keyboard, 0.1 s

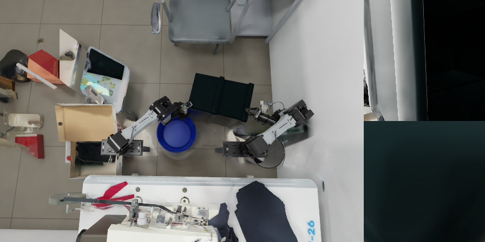R 38 1366 312, 67 64 38, 52 -2 -86, 70. L 458 1289 276, -73 48 50, 47 87 -16, 73. Camera 1705, 0 99 16, 100 0 0

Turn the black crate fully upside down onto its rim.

R> x5
